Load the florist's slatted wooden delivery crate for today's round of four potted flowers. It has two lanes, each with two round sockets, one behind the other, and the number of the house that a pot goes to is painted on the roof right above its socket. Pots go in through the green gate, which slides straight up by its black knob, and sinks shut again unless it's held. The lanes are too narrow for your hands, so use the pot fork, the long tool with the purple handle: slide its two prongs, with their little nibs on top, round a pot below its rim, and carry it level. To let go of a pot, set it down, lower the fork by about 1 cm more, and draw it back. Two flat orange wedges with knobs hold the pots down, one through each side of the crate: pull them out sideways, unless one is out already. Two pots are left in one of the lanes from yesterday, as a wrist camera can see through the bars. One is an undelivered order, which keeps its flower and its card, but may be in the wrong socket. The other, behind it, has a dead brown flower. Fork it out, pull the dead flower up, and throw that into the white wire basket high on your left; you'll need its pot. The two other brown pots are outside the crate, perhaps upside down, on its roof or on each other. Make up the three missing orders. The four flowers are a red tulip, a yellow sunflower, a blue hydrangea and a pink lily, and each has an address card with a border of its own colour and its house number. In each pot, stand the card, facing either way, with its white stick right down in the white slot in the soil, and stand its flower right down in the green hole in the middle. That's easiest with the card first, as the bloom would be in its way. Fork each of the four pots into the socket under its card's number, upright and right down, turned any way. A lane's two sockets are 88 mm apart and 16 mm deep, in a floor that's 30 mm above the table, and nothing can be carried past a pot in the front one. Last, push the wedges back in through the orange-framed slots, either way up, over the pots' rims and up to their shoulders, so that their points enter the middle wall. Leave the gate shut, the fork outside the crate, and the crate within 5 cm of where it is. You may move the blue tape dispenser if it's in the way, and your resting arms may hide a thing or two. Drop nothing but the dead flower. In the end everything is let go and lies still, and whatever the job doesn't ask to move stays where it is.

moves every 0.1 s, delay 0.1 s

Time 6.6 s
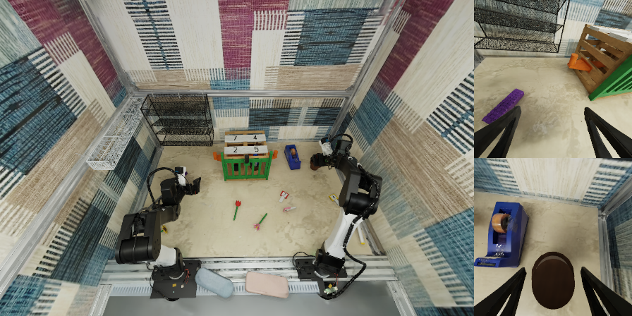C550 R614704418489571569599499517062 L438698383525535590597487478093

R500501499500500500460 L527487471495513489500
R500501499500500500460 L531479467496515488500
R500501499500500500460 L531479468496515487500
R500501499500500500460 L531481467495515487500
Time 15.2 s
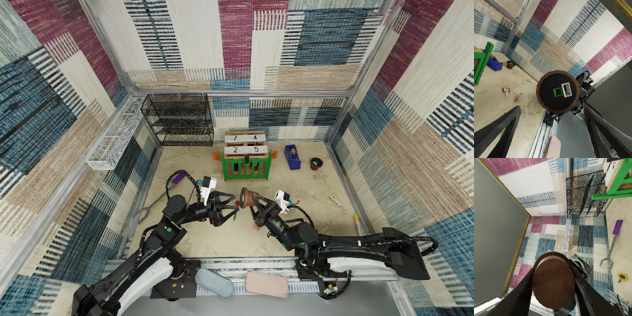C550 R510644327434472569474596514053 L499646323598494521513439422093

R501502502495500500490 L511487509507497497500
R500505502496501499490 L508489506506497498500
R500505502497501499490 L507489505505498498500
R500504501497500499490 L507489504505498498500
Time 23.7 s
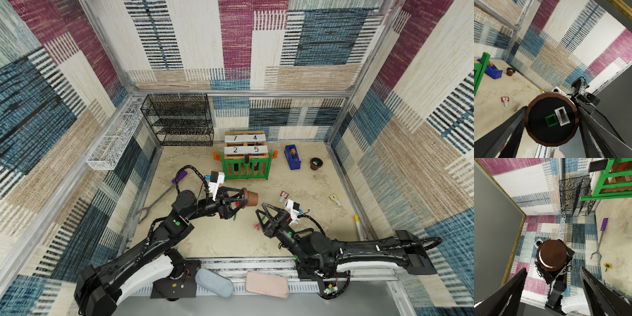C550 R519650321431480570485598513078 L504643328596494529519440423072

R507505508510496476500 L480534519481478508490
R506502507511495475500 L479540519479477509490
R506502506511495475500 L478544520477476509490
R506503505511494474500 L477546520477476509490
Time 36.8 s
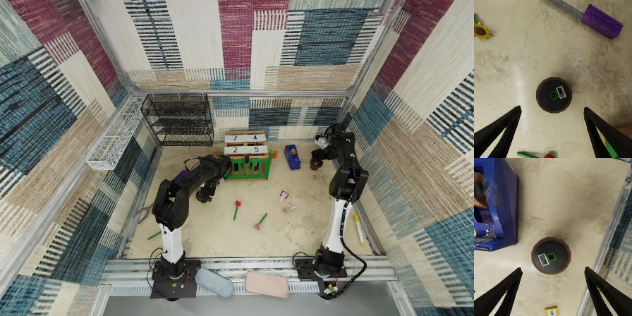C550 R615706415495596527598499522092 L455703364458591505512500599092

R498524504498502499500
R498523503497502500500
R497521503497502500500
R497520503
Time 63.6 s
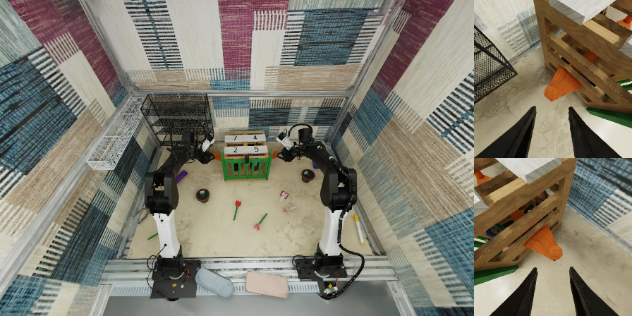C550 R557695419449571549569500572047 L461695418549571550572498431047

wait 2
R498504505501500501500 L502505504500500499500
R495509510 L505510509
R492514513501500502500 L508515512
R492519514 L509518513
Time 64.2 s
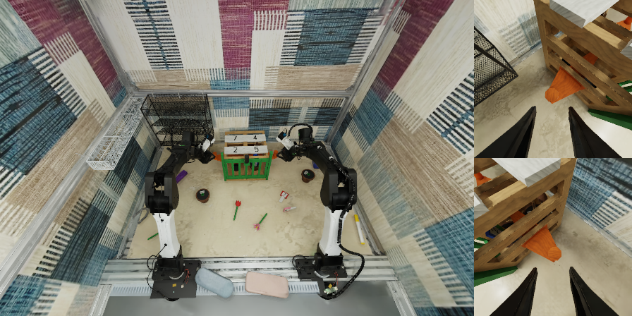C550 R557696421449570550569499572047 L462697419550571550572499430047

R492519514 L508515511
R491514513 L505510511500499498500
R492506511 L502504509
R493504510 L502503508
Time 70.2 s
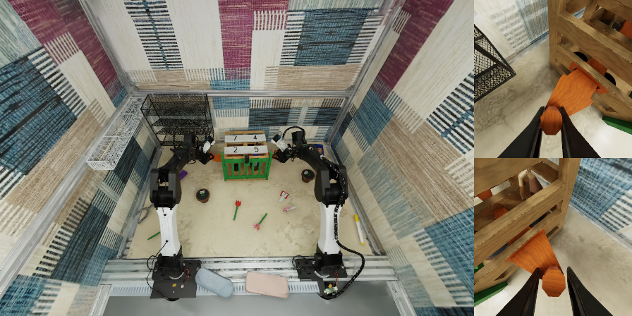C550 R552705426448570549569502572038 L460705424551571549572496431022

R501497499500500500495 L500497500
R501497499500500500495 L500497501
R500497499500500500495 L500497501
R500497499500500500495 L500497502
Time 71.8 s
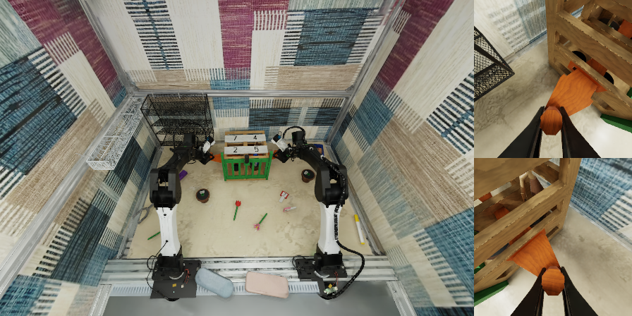C550 R552704425448570548569502572022 L460704424551571548571496430022

L500498502
L500498502
R505499500 L500498501
R510499500
R512498500
R512498500
R513497501
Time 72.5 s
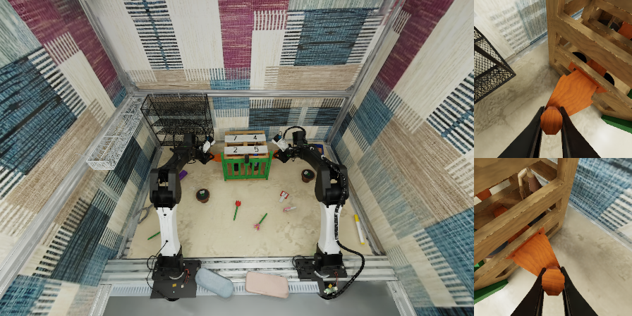C550 R554705425448571548570502572022 L460704424551571549571497430022

R510496502
R508496502
R508497503
R506497504502499501500
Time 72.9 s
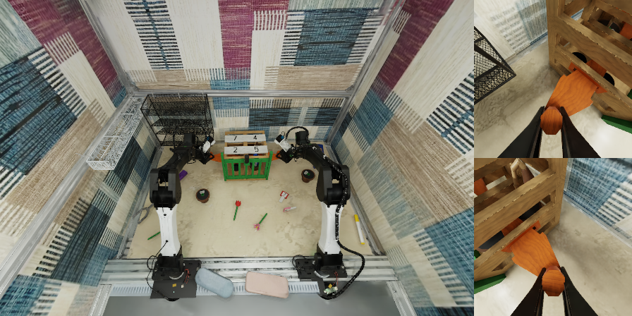C550 R557705425449571547570503572022 L460704424551571549571497430022

R504497504
R502496504
R501496504
R501496504
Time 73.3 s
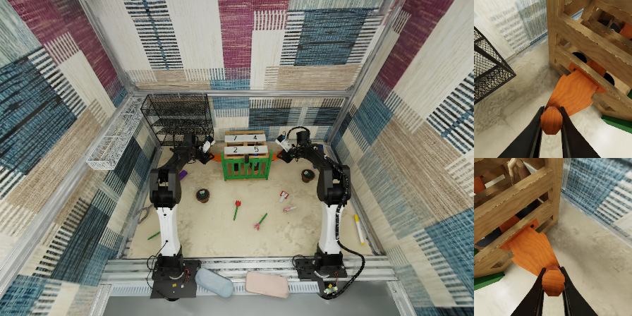C550 R558705425449571548570502572022 L460704424551571549571497430022

R500496503
R500497503
R499498503
R499498502
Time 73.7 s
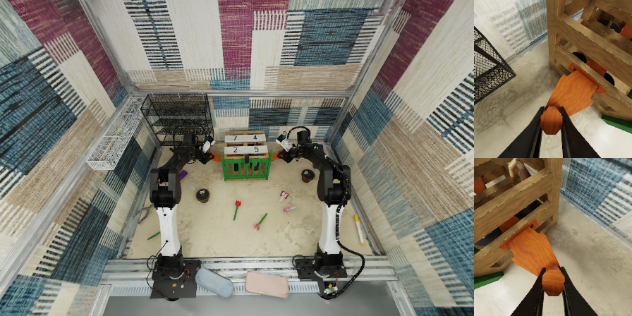C550 R559704425449571548569502572022 L460704424551571549571497430022

R499499502
R499499502
R499499502
R499499502
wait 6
R509500500500499500490 L491499499499501500490
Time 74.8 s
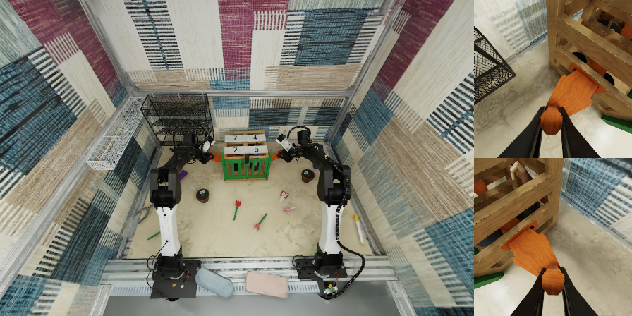C550 R558704425448571548569502572022 L460704424551571549571497430022

R519499499 L483498498499502500490
R533498499 L471497497
R543498498 L464496499
R548498498499499500490 L460496499
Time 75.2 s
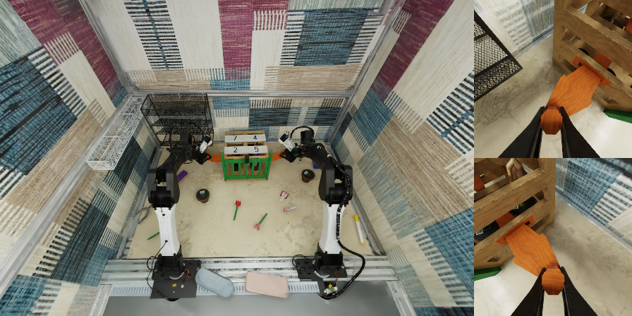C550 R566704426447570548569502573022 L452704423550572548572496430022

R547499497 L460497499
R543497500499501500490 L464498501501503499490
R538496501499503500490 L466499502502502498490
R528497501499504500490 L471501503502501498490
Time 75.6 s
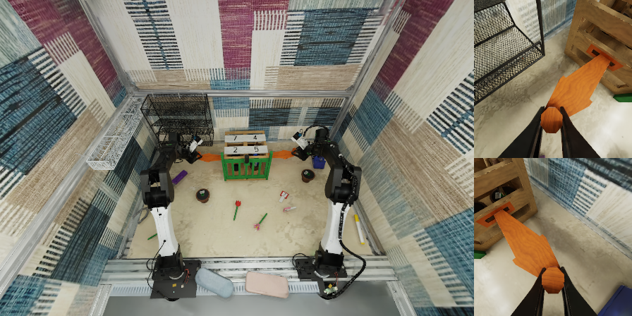C550 R583699429448567553571499570022 L439701424549572550572499431022

R518504502496509499490 L473501498502498498490
R510514503492513499490 L476506492501495500490
R505507504493519499490 L485520482499490500490
R502497505497523498490 L492527474498486500490
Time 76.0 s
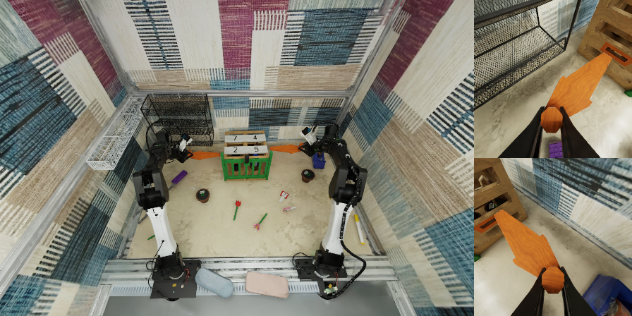C550 R589695432452564559577499563022 L429702422548569555576498436022

R499499487497523497490 L501527487499487501490
R498498468497522497490 L503524507501488502490
R501496458498521496490 L506525520502490503490
R506494468500518495490 L508526516500492502490
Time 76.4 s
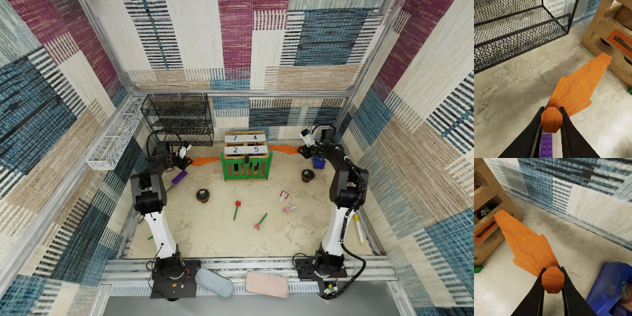C550 R586696424461566564587504549022 L429705420542567561583498445022

R502505475500518495490 L508541512496493501490
R497518477498518496490 L504554512493493501490
R495531492496515496490 L501556507491494501490
R497532513496513496490 L500549503492496502490
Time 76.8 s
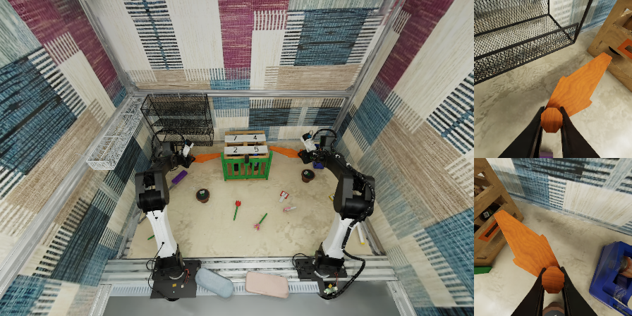C550 R584697417469567568592505538022 L431712424540567563586497448022

R503529531499511495490 L500534501494497502490
R506529526497509495490 L500523502497498503490
R504535523495508494490 L501522501497498503490
R502536524494507494490 L501523499496499503490
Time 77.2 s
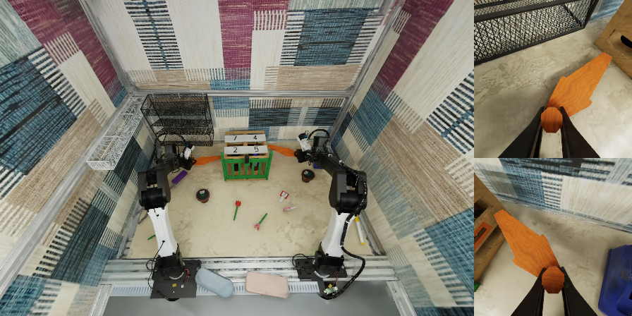C550 R583702426472566570594504534022 L431715425539567563586497450022

R499537528494507494490 L502524498495499502490
R500536518493506495490 L502525497495499502490
R502538512493506495490 L502525497495499502490
R504535509494506495490 L502522497495499502490
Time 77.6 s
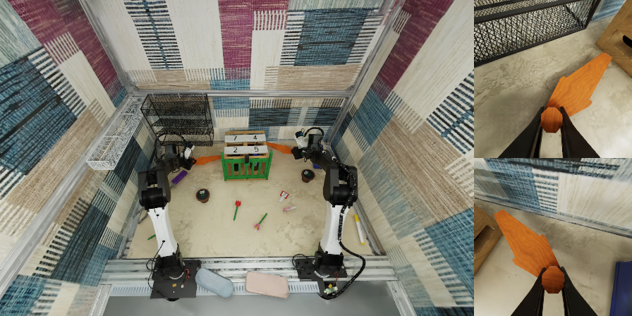C550 R582708436473566570595504532022 L431717425538568562587497450022

R504534510495506494490 L501516497496499502490
R503533508495505494490 L500508498
R502530507496505494490 L499502498
R502526506497504494490 L499502498
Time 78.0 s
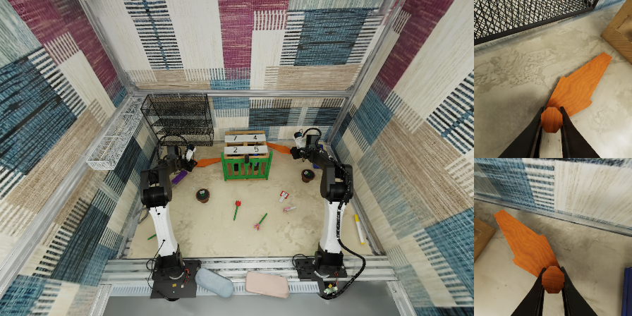C550 R582713440474567570595505531022 L432720425537570561587497450022

R503523504497504494490 L499502498
R503524501497504495490 L499502498
R503525499496504495490 L499502498
R502527498496504495490 L500502498
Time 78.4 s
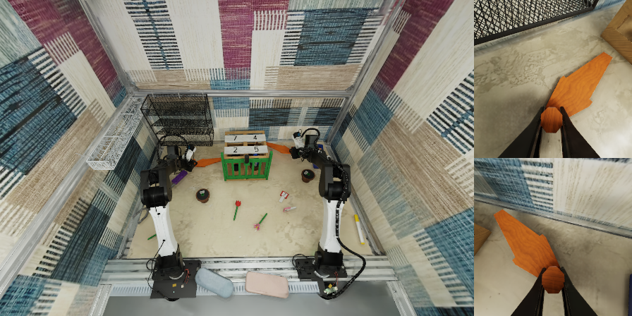C550 R582714442474566571595504531022 L432720425537570561587497450022

R502528498495504495490 L500502498
R502525497495504495490 L500501498
R502522497496504494490 L500502498
R502518496496504494490
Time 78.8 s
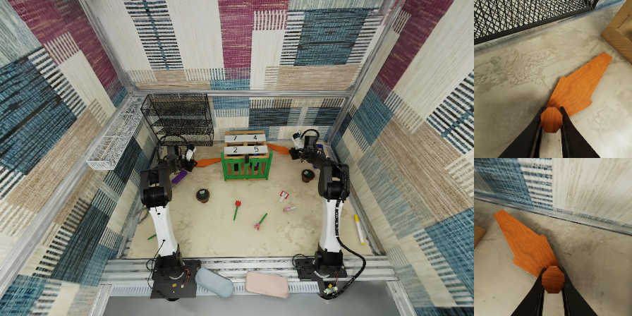C550 R582717442474566570595505531022 L432721424537570561587497451022

R503518496496504494490
R502518496496504494490
R503518496496504494490
R503518496496504495490
R504516496496503496490
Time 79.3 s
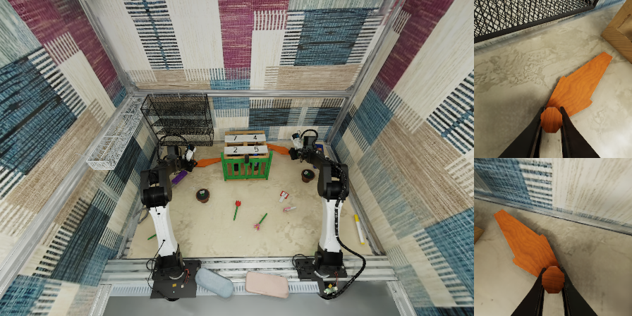C550 R582718443477568570595502530022 L432721424537570561587496451022

R505512496497503497490
R504507496498502499490
R502504496
R501504496
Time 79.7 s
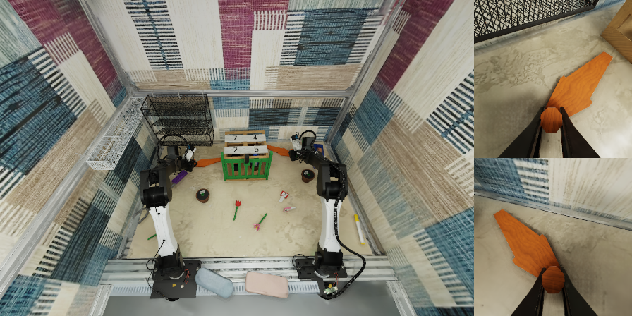C550 R583720442480569570596500527022 L432721424537570561587496451022

R501503496
R501503496
R500503496
R500502496
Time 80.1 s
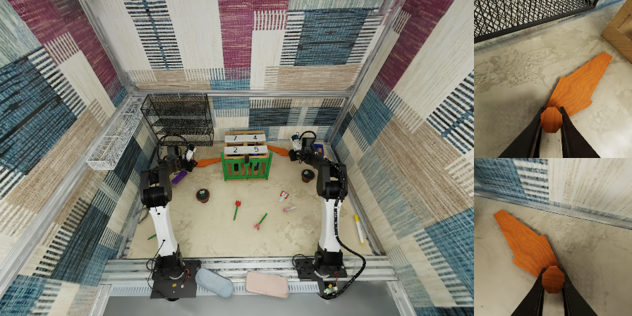C550 R582721442480569570596501527022 L432721424537570561587497451022

R500501497
R500501497
R500501497
R500501497
R500501497
R500501497
R500500498
R500500498
R500500498
R500500498
R500501498
hold
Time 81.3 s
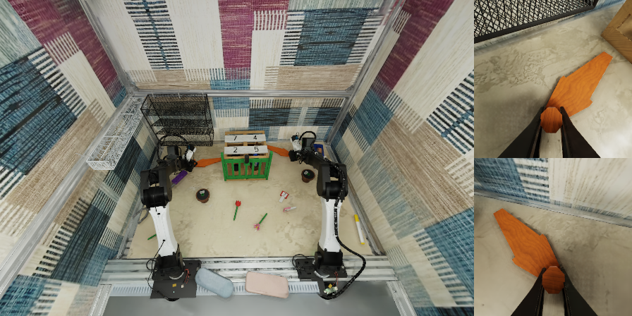C550 R582721442479569569596502527022 L432721424537570561587497451022

hold
hold
R500501499500499499521 L500500499499500500521
R500501499500499499521 L500500499499500500521
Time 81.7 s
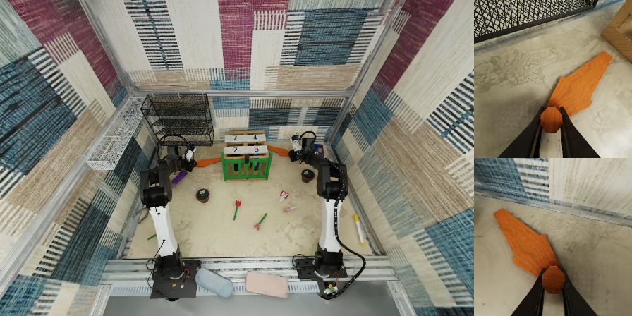C550 R582722441479570568596502527027 L431722424536572560587497451027

R500498502501500500515 L501497501501501499515
R500497503 L500495504
R500497503 L501496504
R500497503 L501496504
R500497503 L501495504
R500497503 L501496504
R499497503 L502496504
R499497503 L502496504
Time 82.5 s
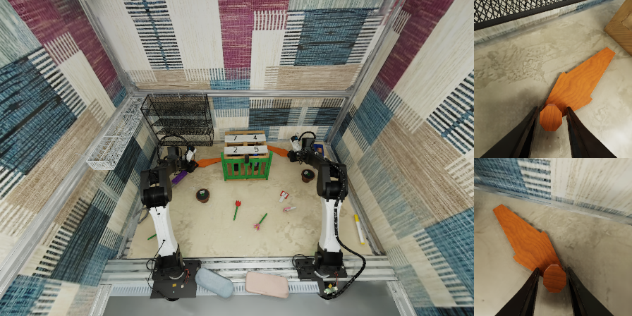C550 R582722441480571568596501528041 L431722423536572559587497451041

R503488494501500500500 L497487496
R508480485500499499500 L492479489501500499500
R506473472499496497500 L489473485
R504464467501493495500 L487465485
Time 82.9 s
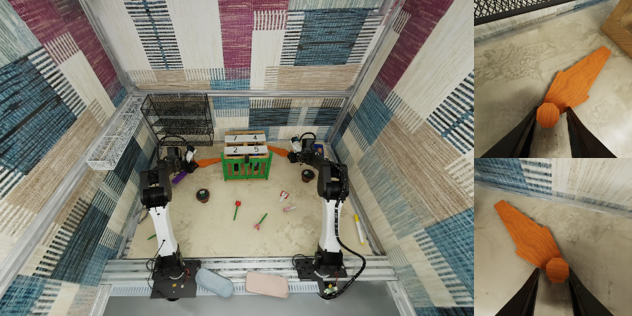C550 R582722435480574564596502528041 L431721420538573557587494451041

R503458470503492495500 L489462489504499501500
R498462470503488493500 L494471493504500501500
R493471467501486493500 L498482495
R489480461499484492500 L499490497
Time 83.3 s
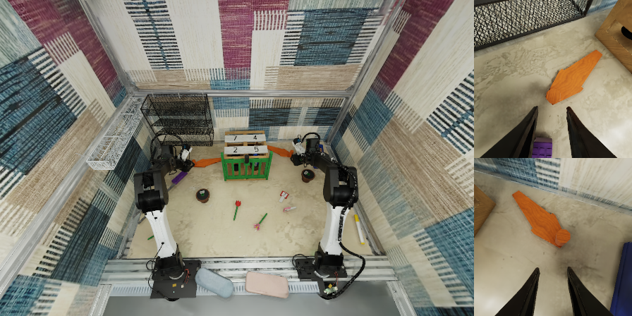C550 R583713424479576561594497535041 L428714419537572559587496451041

R490486471499487494500 L499492498
R490485471499486493500 L499491498
R491483469499485492500 L499490499
R489484465499484492500 L498490501
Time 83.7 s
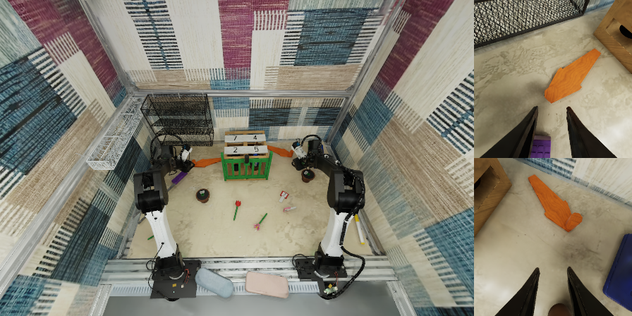C550 R582712413479581554589493545041 L428714417537572559587496451041

R488482462499482491500 L499492502
R487482461498481490500 L499497502
R489486466498483491500
R489488464497483490500
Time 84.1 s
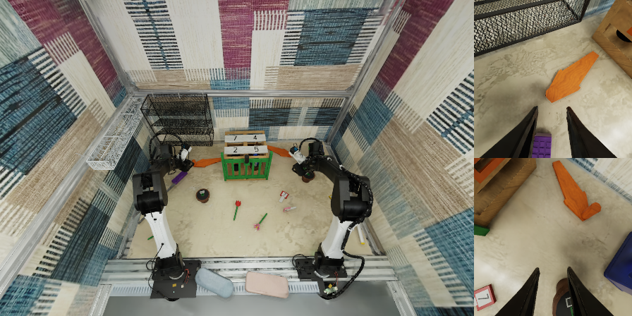C550 R579707401477585547580489558041 L428712418537571560587496451041

R490490461496482489500
R492492466496484491500
R492490465496483490500
R492491462496482489500
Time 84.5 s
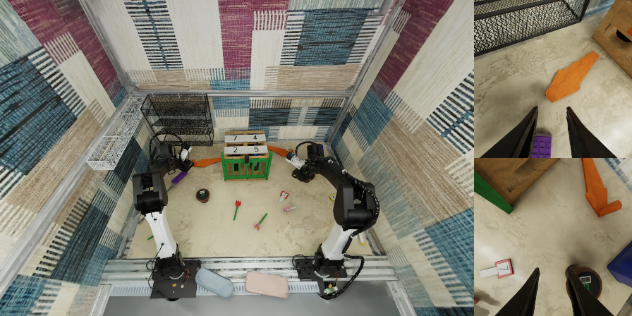C550 R576705390479589539570486570041 L428712418537571560587496451041

R494493468497485491500
R493493466496483490500
R493493464495482489500
R491494458493479487500
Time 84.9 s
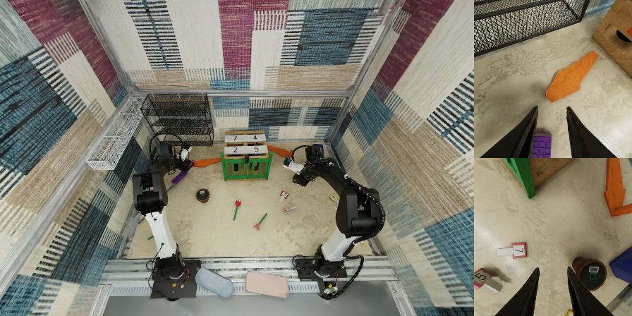C550 R574703380482593532557484580041 L428712418537571560587496451041

R489494455493478486500
R491495456493478486500
R492497457492478485500
R493498459492478485500
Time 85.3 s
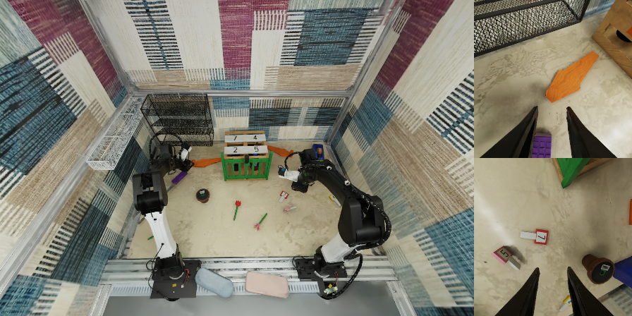C550 R569702368489597521537484592041 L428712418537571560587497451041

R493498461492478485500
R493499462492479485500
R493500464492479485500
R491501466491479485500
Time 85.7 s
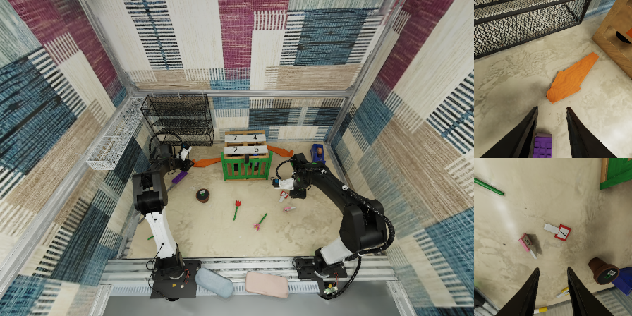C550 R565701357499599512514488598041 L428711418537571560587497451041

R491502468491479486500
R488503475493480487500
R488504482494482489500
R489505488495485491500
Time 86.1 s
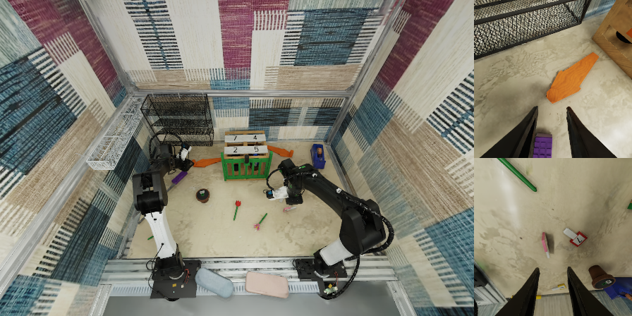C550 R559702349508599508493493599041 L428711418537571560587497451041

R494509492496490493500
R498509495497493495500
R500510497497495496500
R501512496496496496500
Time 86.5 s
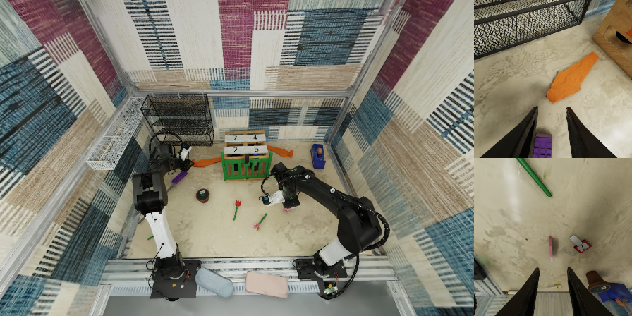C550 R557704348512599506486496599041 L428711418537571560587497451041

R501514495496496497500
R500514495497496497500
R500512495497496498500
R499509498498496498500
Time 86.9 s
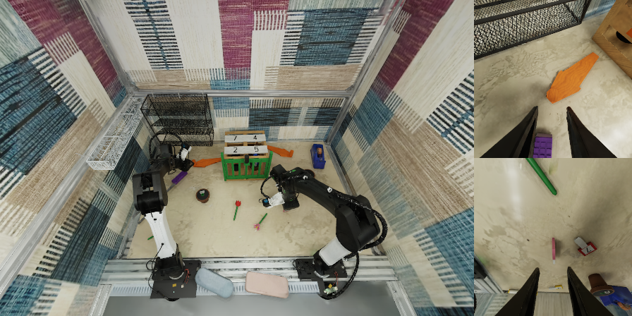C550 R558707346515599504484499599041 L428711418537571560587497451041

R499507499498497499500
R499506499498497499500
R500505498498497499500
R500505498498497498500
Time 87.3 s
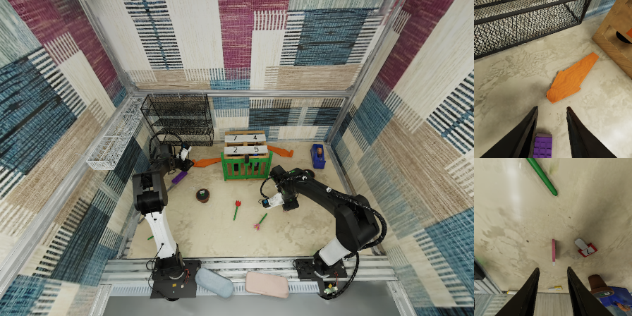C550 R558707346515599504484498599041 L428711418537571560587497451041

R500505497497497498500
R500504498498498499500
R500502498
hold
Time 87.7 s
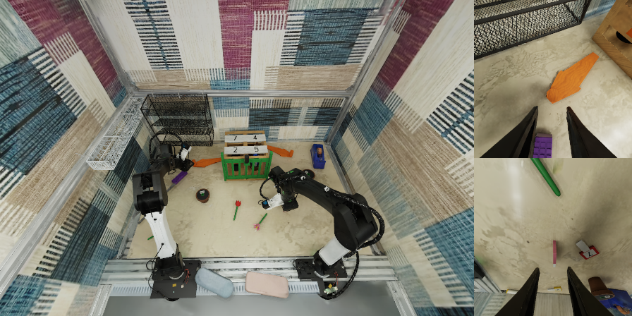C550 R558708346516599503482500598041 L428711418537571560587497451041

hold
hold
R502508505501500501496
R504516510503499501500
R506522510503500501495
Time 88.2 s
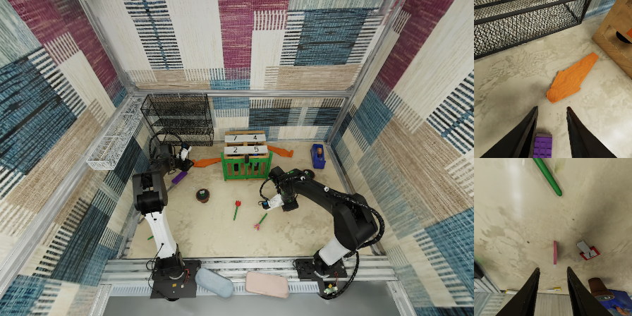C550 R558710346516599503480500598038 L428711418537571560587497451041

R506523510
R505520510
R504516509
R502510508
